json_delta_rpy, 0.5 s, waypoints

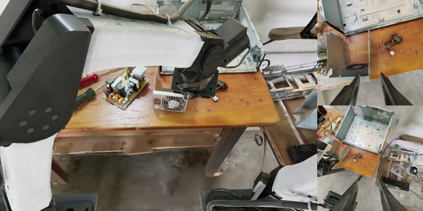R 299 -342 269, 53 21 -83, 34 -94 -2, 42. L 294 -108 94, 45 -8 -89, -20 -98 -2, 41. Camera -82 0 548, 58 -4 -81, -4 -100 2

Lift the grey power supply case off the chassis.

{"right": {"position": {"x": -0.3, "y": -0.4, "z": 0.1}, "rotation": {"roll": -0.3, "pitch": 0.2, "yaw": 0.1}}, "left": {"position": {"x": 7.1, "y": -5.1, "z": 7.2}, "rotation": {"roll": -0.6, "pitch": -2.1, "yaw": 1.6}}}
